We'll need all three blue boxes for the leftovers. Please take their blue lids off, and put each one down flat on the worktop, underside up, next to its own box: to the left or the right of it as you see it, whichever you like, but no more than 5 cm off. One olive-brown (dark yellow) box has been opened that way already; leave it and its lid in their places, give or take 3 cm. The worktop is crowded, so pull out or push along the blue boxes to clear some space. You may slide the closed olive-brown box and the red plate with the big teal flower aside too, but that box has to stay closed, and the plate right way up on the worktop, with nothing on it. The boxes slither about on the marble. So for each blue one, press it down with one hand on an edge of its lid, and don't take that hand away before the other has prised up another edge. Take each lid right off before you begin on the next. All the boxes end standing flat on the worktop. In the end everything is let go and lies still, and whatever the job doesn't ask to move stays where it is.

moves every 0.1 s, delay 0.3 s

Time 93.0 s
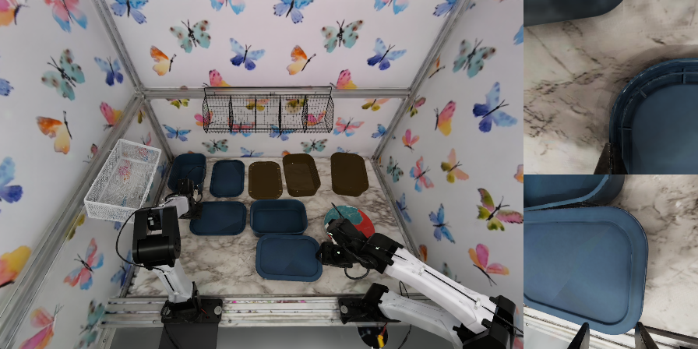C550 R550692320466591522593536497037 L420720377484592535598517499002

R511504500500504496500 L496503495499497500499
R511504500500504496500 L496503495498497500499
R512504501500504496500 L496503494498497500499
R512504501500504496500 L496503493498497500499
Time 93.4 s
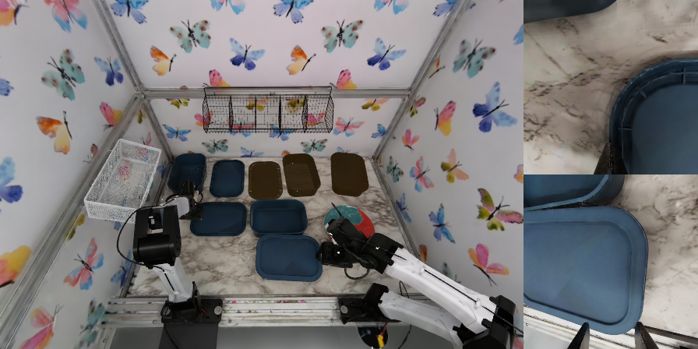C550 R550692320466591522593536497037 L420721377484592535598517499002

R511504500500504496500 L496502494498497500499
R511504500500504496500 L496502494498497500499
R511504500500504496500 L496502494498497500499
R512504500500504496500 L496502494498497500499
R511504500500504496500 L496502494498497500499
R511504500500504496500 L497502494498497500499
R511504500500504496500 L498502494498497500499
R512504500500504496500 L498502494
R512504500500504496500 L498502495
R511503500500504496500 L498502495
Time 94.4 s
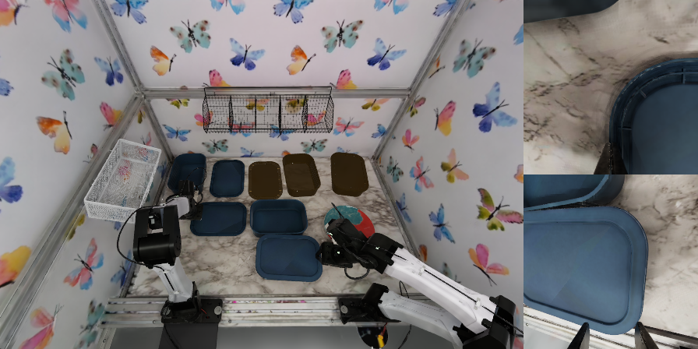C550 R550692320466591522593536497037 L420721377484592535598517500002

R510503500500504496500 L498502495
R509503500500504496500 L498502495
R509503500500503496500 L498502495
R509503500500503497500 L499502495
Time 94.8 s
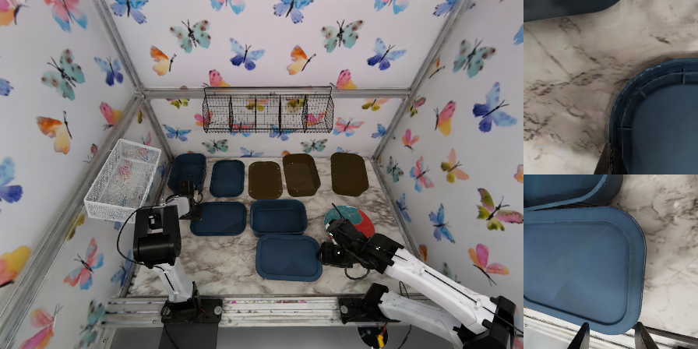C550 R551692320466591523593535497037 L420721377484592535598517501002

R509503500500503497500 L499502495
R509503500500503497500 L499502495
R509503499500503497500 L499502495
R508503499500503497500 L499502496
R509503500500503497500 L499502495
R509502500500503497500 L499502496
R508503500500503497500 L499502496
R508503500500503497500 L499501496498500501519
R508503500500503497500 L499501496498500501519
R508502500500503497500 L499490496499500500514
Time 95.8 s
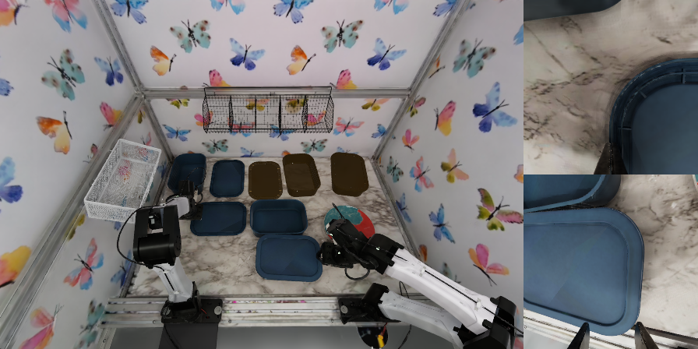C550 R551692320467591523594535496037 L420721377483592535598517501002

R509503500500503497500 L501481497
R509503500500503497500 L507461495
R508503500500503497500 L512443494
R508502500500503497500 L522430493504501499500
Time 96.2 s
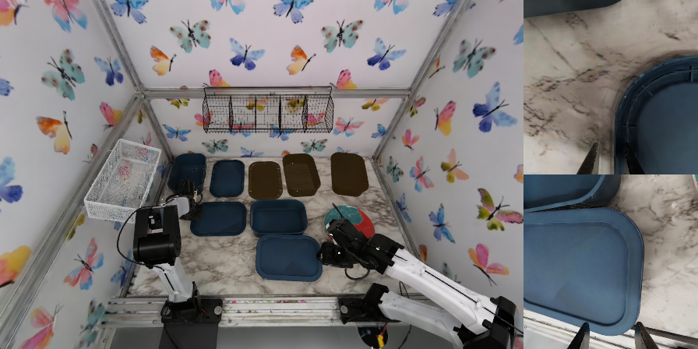C550 R551692320467591523594535496037 L419721376481593533598519502019

R508502500500503497500 L532429488504501499500
R508502500500503497500 L537446480501501497500
R508502500500503497500 L535461475498500496500
R508502500500503497500 L530472474498498496500
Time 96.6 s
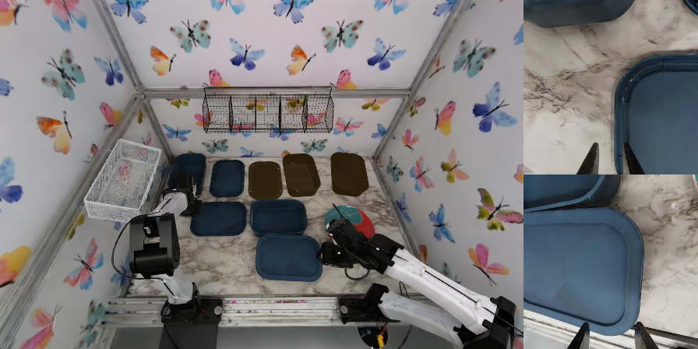C550 R551692320467591523594535496037 L423707374482593534598518501020

R508502500500503497500 L531478474499498495500
R508502500500503497500 L534480474501499493500
R508502500500503497500 L535483474502499492500
R506502500500502498500 L525489479501499493500
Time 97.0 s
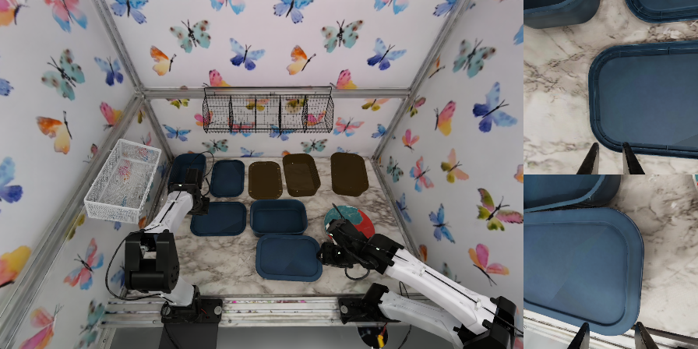C550 R551692320467591523594535496037 L434696368486594532599515499020

R504502500 L527493478500499492500
R502501500 L531493477500499491500
R502501499 L537492473501500489500
R502501499 L529491480501500491500
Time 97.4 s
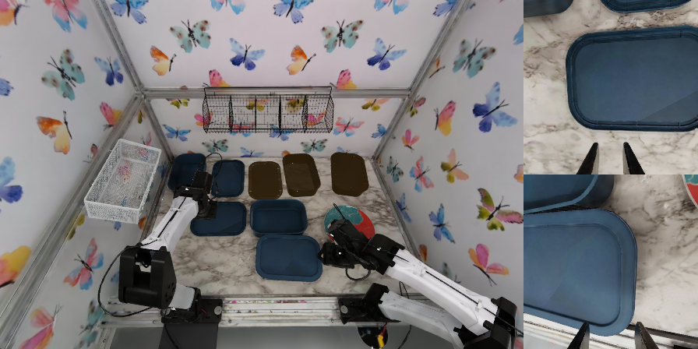C550 R552692320469592524594533495037 L444692361490594533599511499020

R502501500 L528491480501499491500
L532493478501499490500
L538493473501500489500
L529492479501500491500
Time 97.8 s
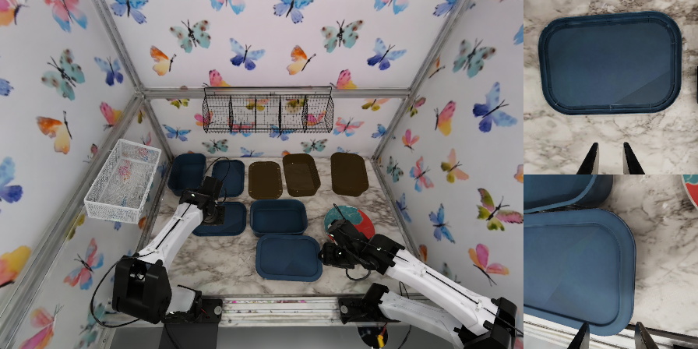C550 R552692320469592524594533495037 L453691355497595532600504498020

L528491480501499491500
L530493479500499490500
L537492474500500489500
L527493479500499491500
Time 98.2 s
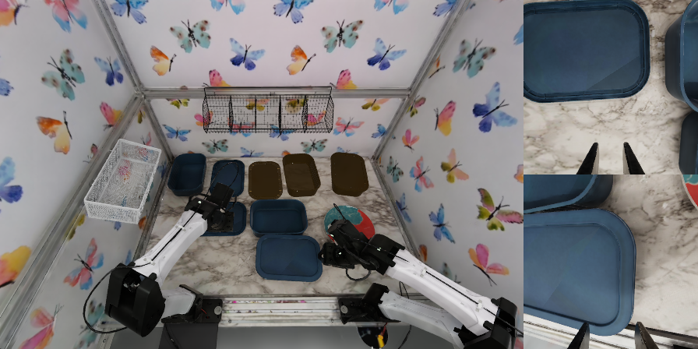C550 R552692320469592524594533495037 L463689348504594533600497496020

L527492480500498491500
L529493478500498490500
L536492473500500489500
L526493480500499491500
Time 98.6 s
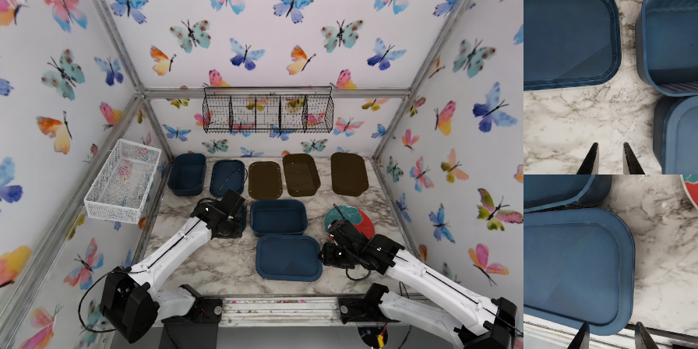C550 R553693319469592524594533495037 L473688341511594532599490495020

L526494482500498491500
L528495482500498491500
L533495479501499490500
L525495486502498492500
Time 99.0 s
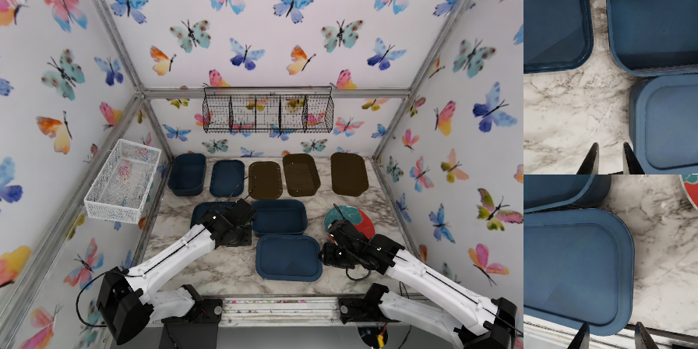C550 R553693320470592524594533494037 L482687334518593531598483494020

L519499491502497493500
L516502494503497495500
L515504494503498496500
L515504495503498496500
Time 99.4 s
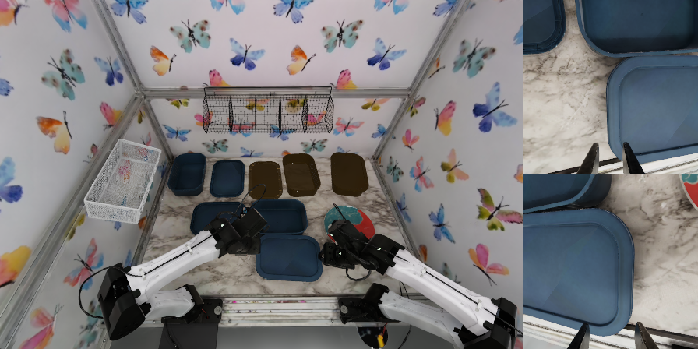C550 R553693320470592524594533494037 L491687327524593529597478493020

L513503498503498496500
L510503500502498497500
L509502501502499498500
L508503501502499498500
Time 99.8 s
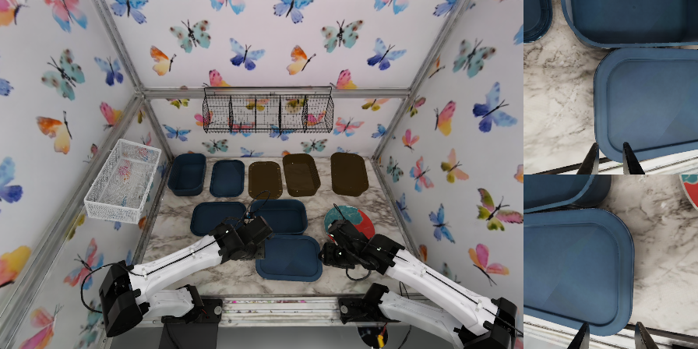C550 R553693320470592524594533494037 L494689324525592530597475494020

L508504499
L508504499
L506502500
L505500502
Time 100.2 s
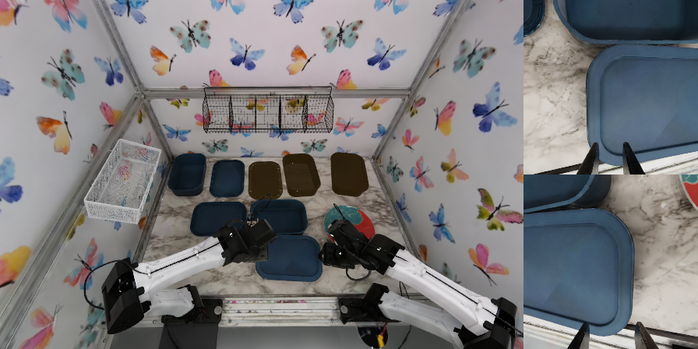C550 R553693320470592524594533494037 L497691323526592530597474495020

L503499503
L502499503
L502499502
L502499502
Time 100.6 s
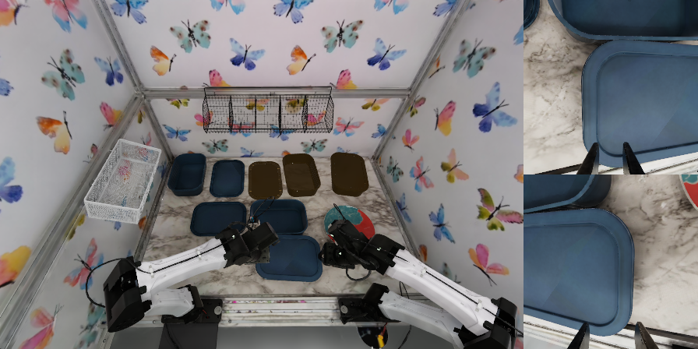C550 R553693320470592524594533494037 L498692322526592530596474496020

L502499502
L502499502
L502499502
hold
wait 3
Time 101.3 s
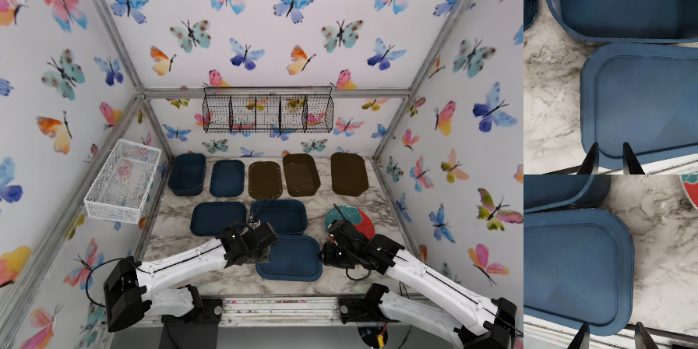C550 R553693320470592524594533494037 L498692323527591531596473496020

hold
hold
R500507500 L499506498
R500515500499500499500 L499512497
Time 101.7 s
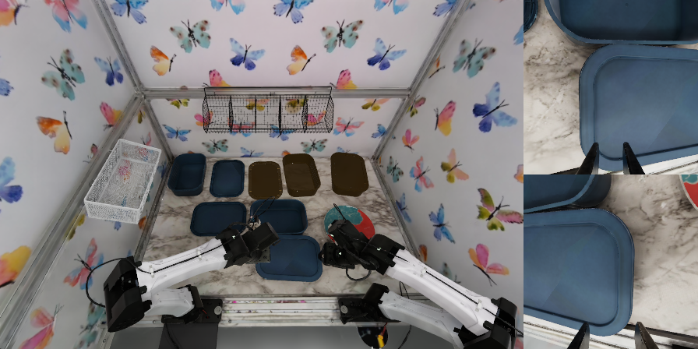C550 R553693320470592524594533494037 L498692323527591532596473496020

R499523501 L499519497
R496524504500501500500 L501519498
R495521506 L503516500
R493516507502501502500 L504512501
R493511507503501503500 L505509502
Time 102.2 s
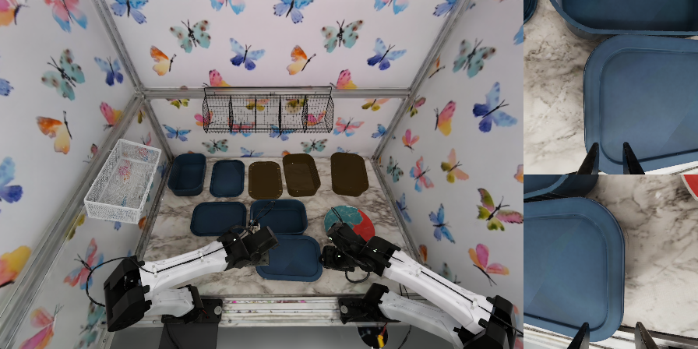C550 R554699318472594521595530493037 L497697322525592531597475495020

R493508507503501503500 L504507502
R494506506503500503500 L504507502
R494506506502500502500 L503508502
R495507505 L502508501
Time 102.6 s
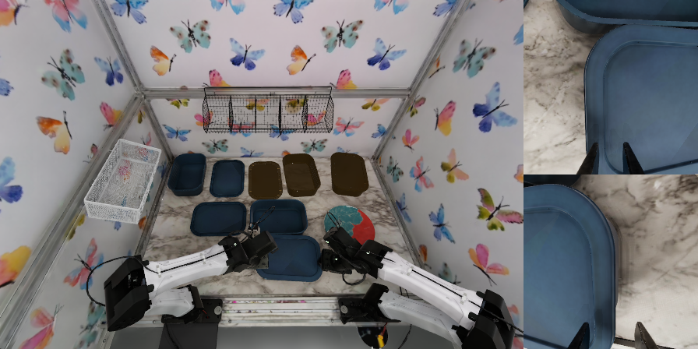C550 R554705318473594520596529493037 L497702321526591532596474494020

R495505505 L502506501
R496505503 L502504501
R498506501 L502503501
R499504500501501501500 L501503501
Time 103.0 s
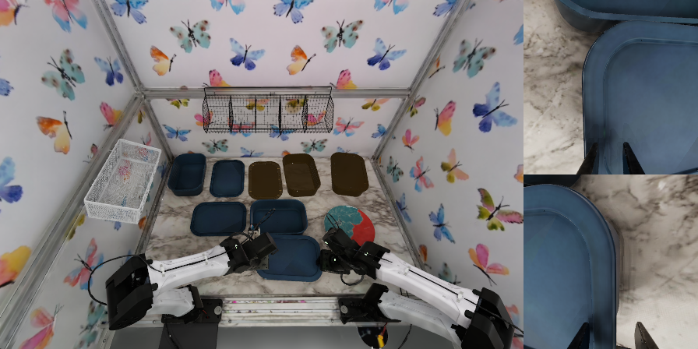C550 R553707319472593522595530493037 L498704321527591532596474494020

R499503500501500501500 L500503502
R500503499 L499503501
R501503499 L499503501
R500503499 L499503500
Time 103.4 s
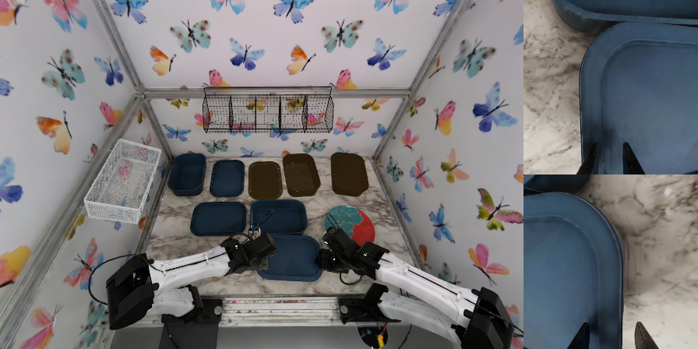C550 R552707320470592524595532494037 L498704322528590532596473494020

R500503499 L499503500
R500503499 L499503500
R500503499 L499503500
R500503499 L499503499
R501503498 L498503499
R501503498 L498502499
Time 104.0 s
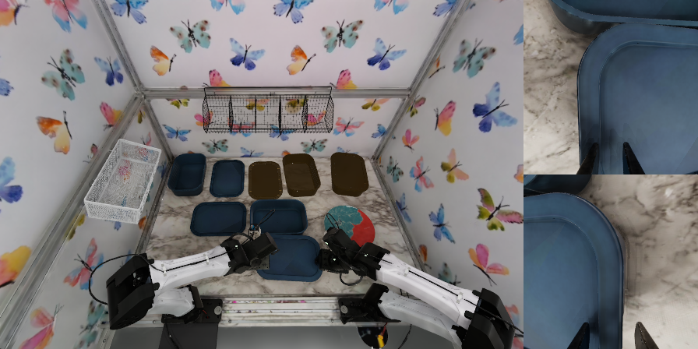C550 R552707320470592524594532494037 L499704322528590533596472494020

R502503498 L498502499
R502502498 L498502498
R502502498 L498502498
R502502498 L498502498
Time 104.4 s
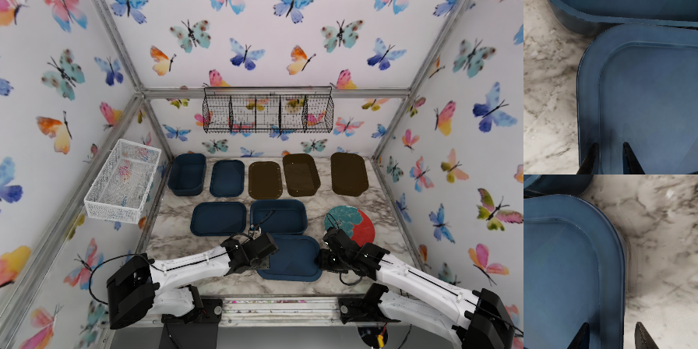C550 R552707320469592525594533494037 L499704322528590533596472494020

R502502498 L498503499
R502502498 L498502499
R502502498 L498502498
R502502499 L498502498
R502502498 L498502499
R502502498 L498502499
R502502498 L498502498
R502502499 L498502498
R502502498 L498502498
R502502498 L498502499
R502502498 L498502499
R502502498 L498502498
R502502498499501499463 L498502499
R502502498499501499463 L499502499
R507503496498501497481 L499502499
R508504495497500496482
R510504494497501494482
R512503493497501493482 L499500499
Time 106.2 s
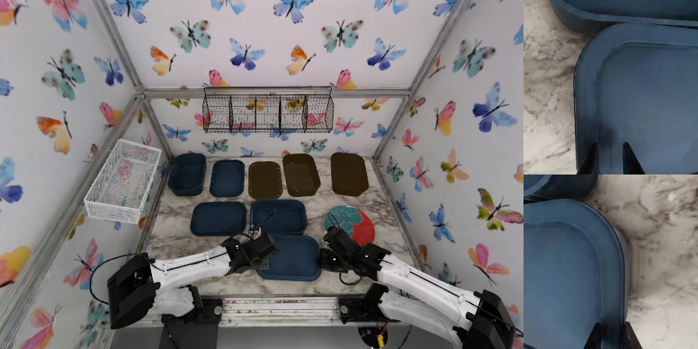C550 R552706321468591526594535494019 L499705322528590533596473494020

R513499493496501490490
R515495493496502487490
R515488493496502485490 L499501498
R515484494497502483490 L499501498
R513481494497502483490 L499501498
R511480495497501483490 L499501498
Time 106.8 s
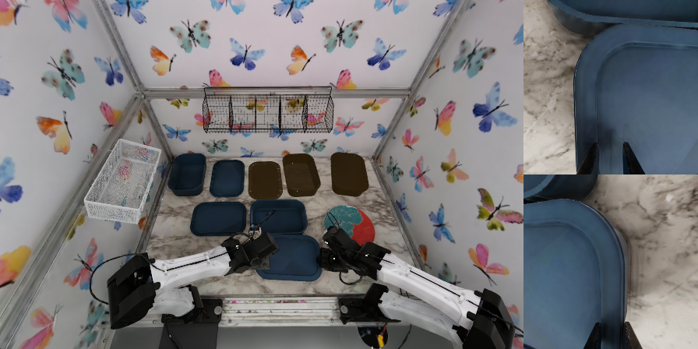C550 R552705321471592526595532493019 L499704322528590533596472494020

R509480496497501485490 L499502498
R506481496498501487490 L499502498
R505485496498501490490 L499501498
R505488496498501491490 L499501498
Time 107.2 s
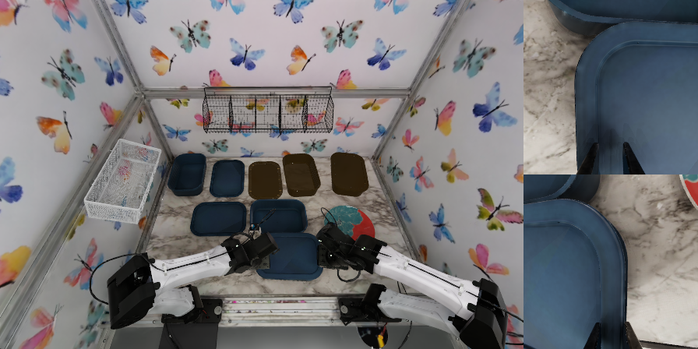C550 R551699321481595525597521493019 L499704322528590533596473494020

R504490496497500493490 L498490499499500498500
R501490495497499495490 L495479500500500497500
R500490495498499498490 L485469501500500493500
R500489495498498500490 L477461503501501490500
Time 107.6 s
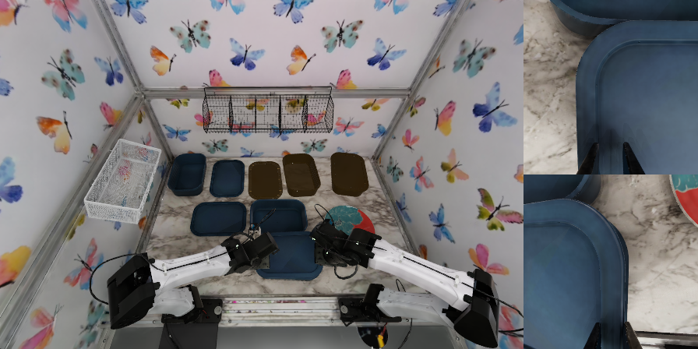C550 R550695321488596524599514494019 L498704323527590534596473495020

R499489496499498502490 L477461504502502488500
R499486496499498505490 L473469503501504487500
R499484497499498508490 L469478502500505485500
R497484497500497509490 L476487500499506488500
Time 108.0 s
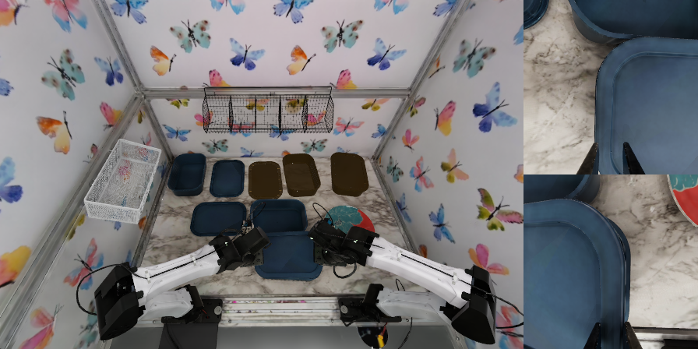C550 R550694321490597523599512493019 L492697324530589535595468498020

R493483498500496512490 L488488501499508484500
R490483498500496514490 L500488506499511479500
R488483499501496518490 L502488513500509474500
R486482500502495522490 L507482516503510470500
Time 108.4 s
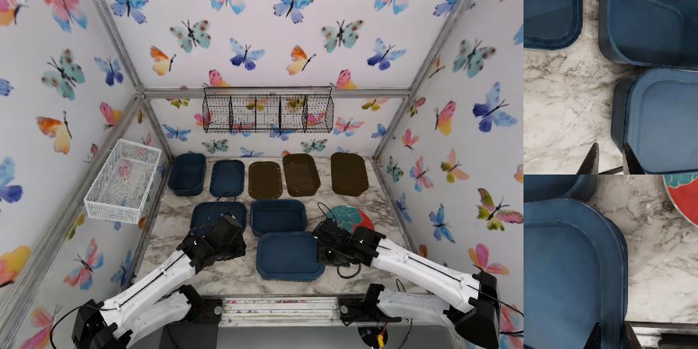C550 R551692320487597522599515493019 L481691327539584537590457503020

R481479504503494526490 L514476517506511468500
R475475509504494529490 L515474519507511467500
R468473515505494531490 L518473518507511468500
R464471518506493532490 L520472517508510470500
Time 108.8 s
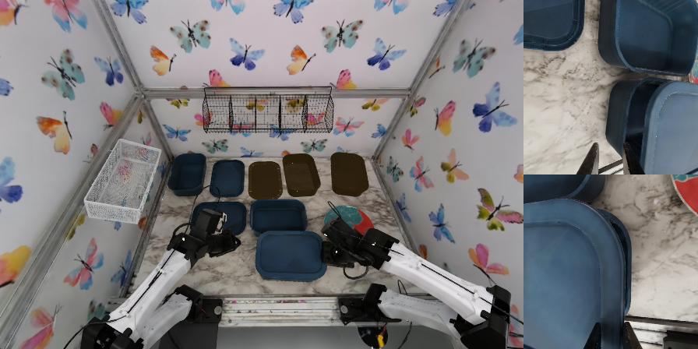C550 R552690319475594521596527492019 L477692332555577532579440508020

R462468522507493533490 L526471514510509473500
R461465524509493534490 L528471513510507476500
R461462526510493535490 L528471513509505478500
R461459526511493535490 L527471514508504479500
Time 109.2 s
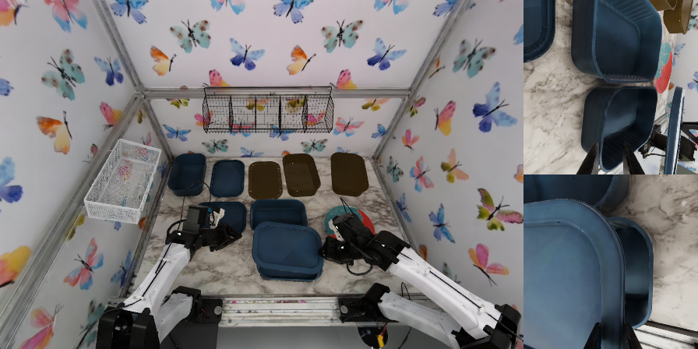C550 R549687322456587522587547490019 L479691337574561530561421508020

R462456527511493535490 L527471514507504479500
R463455527511494536490 L526471514507503479500
R465453527511494536490 L526470513508503479500
R466451526512494536490 L526469513508503479500
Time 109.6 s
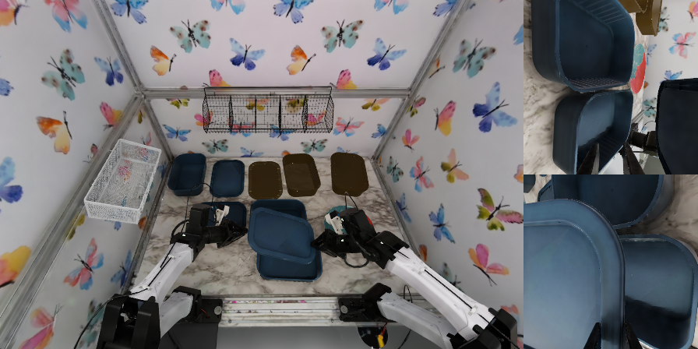C550 R543684328436573524573568490019 L485688341583546530547412507020

R467447525514494536490 L525467513509503479500
R469444524515494536490 L525466513509503479500
R471442522516494536490 L524465512510503479500
R473439522517494536490 L524464511510503479500
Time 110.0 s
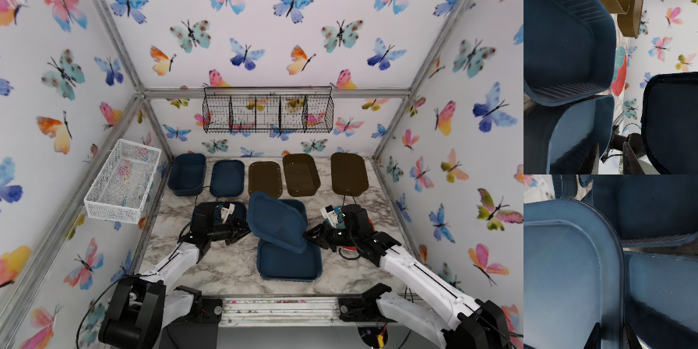C550 R537681335419553526553584490019 L491688344589533530532406510020

R475441519517494536490 L523463510511502479500
R478441516517494535490 L522462510511501480500
R481450512515494530490 L519463509511500481500
R484455507514494524490 L514464508511500484500
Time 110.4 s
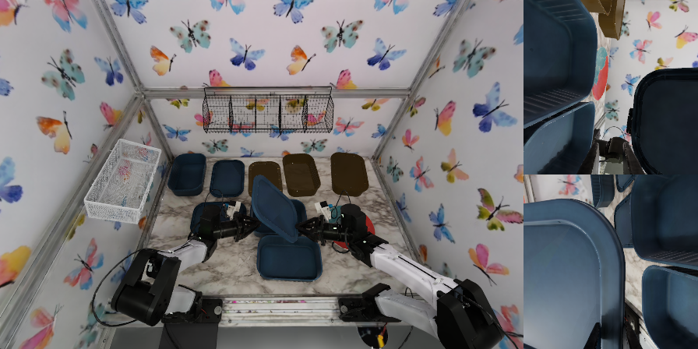C550 R530678342409530528528595491019 L498686348593520530517402512020

R487460503513494519490 L511466506511500486500
R489465500513494516490 L508467505511500488500
R491469498512494512490 L507470504511500490500
R493474497511495510490 L506473503510500491500
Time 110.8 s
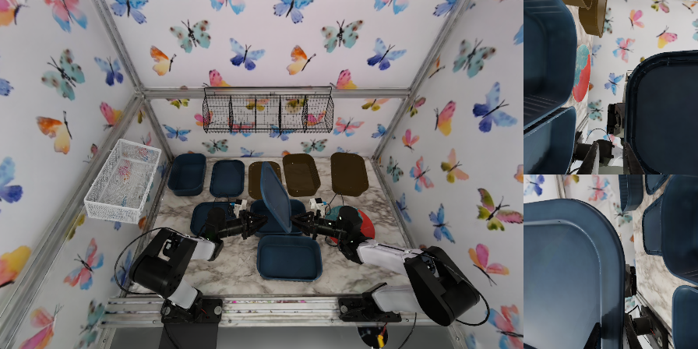C550 R526676348405510529508599490019 L504684351595508530504401512020

R493477496510495508490 L506474503510500492500
R492481497509495507490 L506476503510501493500
R492485497508495506490 L506476503509501493500
R493483497508496505490 L504477503509501494500
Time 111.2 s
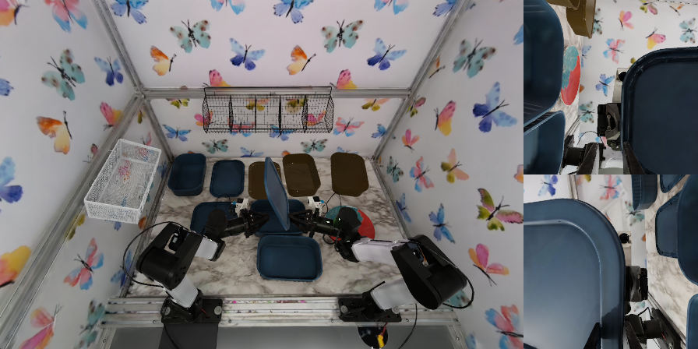C550 R524674350404503528500600491019 L506682352595501531498401511020

R495479496510496505490 L503478501509501495500
R496477496511496505490 L503480500509500496500
R496477496511496505490 L503481500509500496500
R496478496510496505490 L503481500508501496500
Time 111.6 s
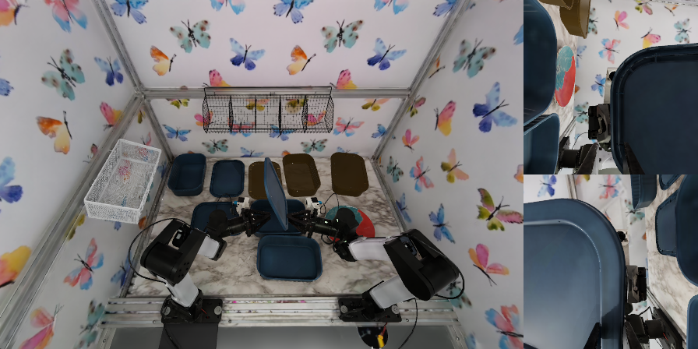C550 R523676350404502527499599489019 L507681353595498531495401510020

R496478496510496505490 L502482500508501497500
R496479496510496505490 L502483500508501497500
R496480496510496504490 L502483500508501497500
R496480496510496504490 L502483500508501497500
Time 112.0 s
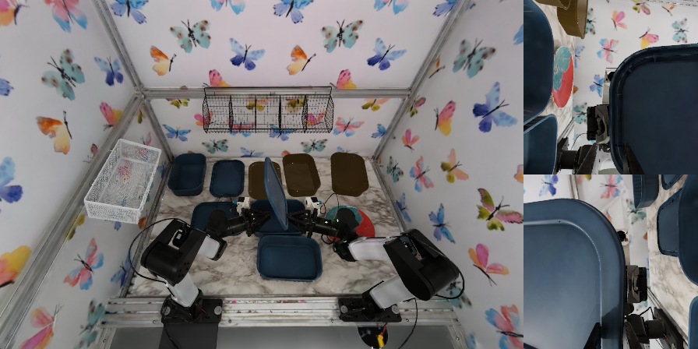C550 R523675350404501527498599490018 L507680353595497531494401509020

R496480496509496504490 L502483500508501497500
R496480496509496504490 L502483500508501497500
R496480496510496504490 L502483500508501497500
R496480496510496504490 L502485500507501497500
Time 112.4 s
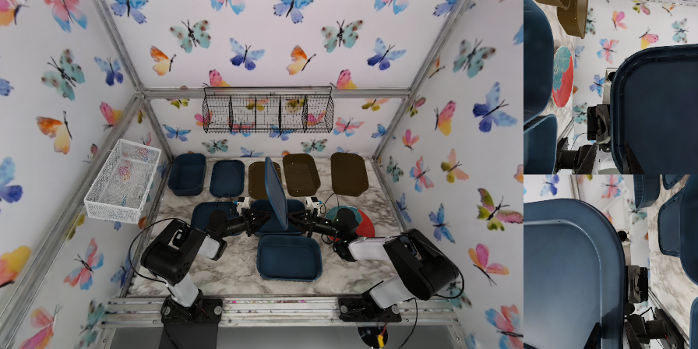C550 R523675350404501527498599490018 L507680353595497531494401509020

R496480496510496504490 L501489499506501498500
R496480496510496504490 L501493498504501499500
R496480496510496504490 L501496498
R496481497509497504490 L501497498
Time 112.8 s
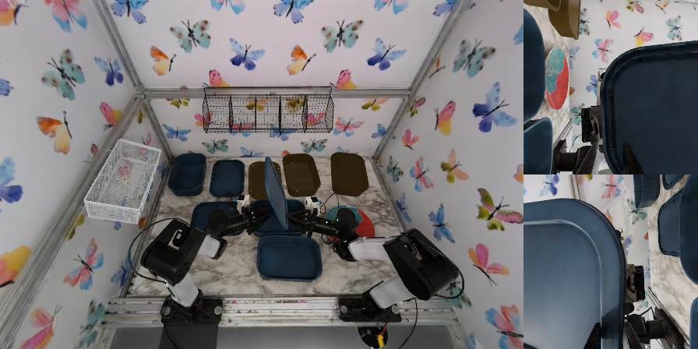C550 R523675350404501527498599490019 L507677353595494531492400505020

R497484499508498503490 L501497498
R498488500506499502490 L501497498
R499491501504499501490 L501497498
R499491502504500501490 L500497499
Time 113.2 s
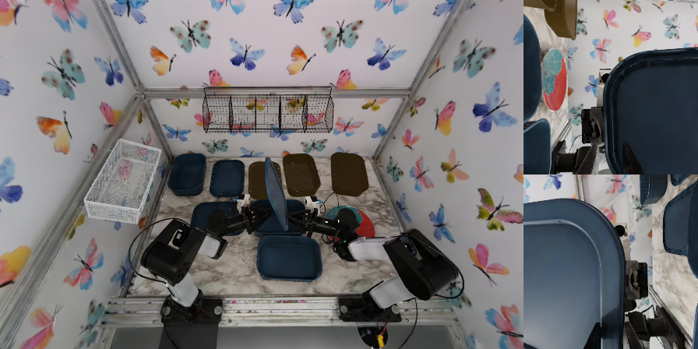C550 R523673349403498525496600494019 L507677353595493531492400504020

R499491502504500501490 L500497499
R499492503504500501490 L500497499
R499492502504500501490 L500498500
R499492503504500501490 L500498500
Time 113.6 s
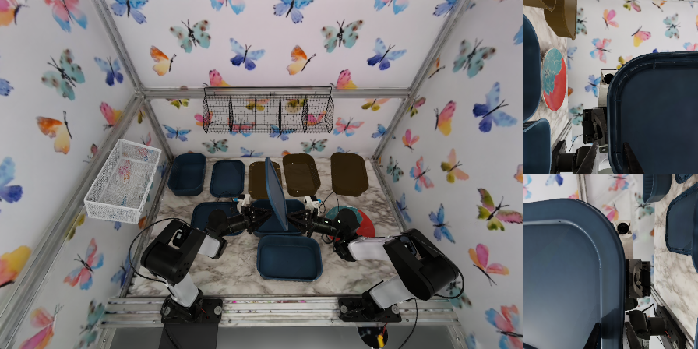C550 R522672348403497524496600495019 L507676353595493530492400503020

R499492503504501501490 L499498500
R499492503504501501490
R499492503504501501490
R499492502504500501490
R500494501503500501490 L505500500500500500500
R500496500501500500490 L511501500499500500500
R501498500 L519502500498500500500
R501499499 L521506502496499500500
R501500499499500500490 L519510505494497501500
L515513508494496501500
R501500499 L512512509494496501500
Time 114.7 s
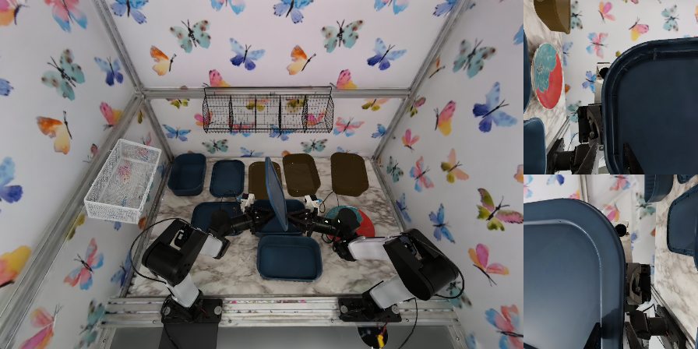C550 R522672349403497524496600495019 L512674351596491527490400501020

R501500499 L510511510495496501500
R501500499 L506509508495496501500
L506509508495497501500
L506509508495497502500
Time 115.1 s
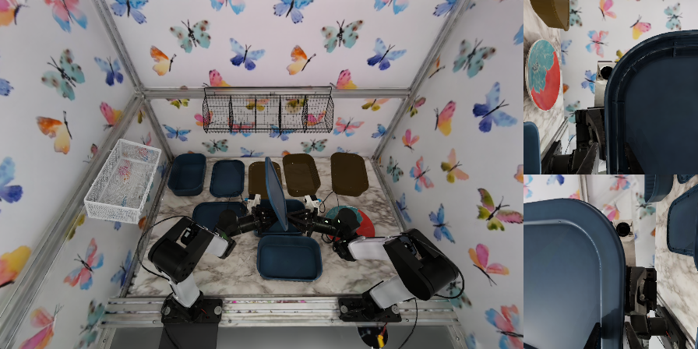C550 R522672349403497524496600495019 L517675351596491527490401503020

R501500499 L508509508495498502500
R501500498 L508508506496498502500
R501500498 L506508505497499501500
R501501498 L503507505497498501500
